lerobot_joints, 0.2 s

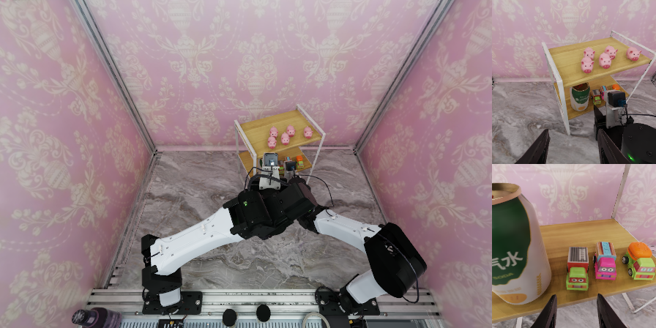R joints 34 90 48 24 23 6, 419 -106 196, 94 15 -29, 17 -99 2, 41. L joints -71 103 123 -70 -62 -46, 264 -12 403, 94 0 -35, 0 -100 -1, 49. Camera -101 42 906, 63 1 -77, 0 -100 -1
{"right_j1.pos": 34.4, "right_j2.pos": 89.9, "right_j3.pos": 48.3, "right_j4.pos": 23.6, "right_j5.pos": 23.2, "right_j6.pos": 6.4, "right_grip.pos": 43, "left_j1.pos": -71.2, "left_j2.pos": 103.2, "left_j3.pos": 123.4, "left_j4.pos": -70.4, "left_j5.pos": -62.4, "left_j6.pos": -45.8, "left_grip.pos": 52}

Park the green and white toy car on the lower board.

{"right_j1.pos": 29.8, "right_j2.pos": 82.3, "right_j3.pos": 35.8, "right_j4.pos": 33.6, "right_j5.pos": 15.0, "right_j6.pos": 5.3, "right_grip.pos": 43, "left_j1.pos": -71.2, "left_j2.pos": 103.2, "left_j3.pos": 123.4, "left_j4.pos": -70.4, "left_j5.pos": -62.4, "left_j6.pos": -45.8, "left_grip.pos": 53}
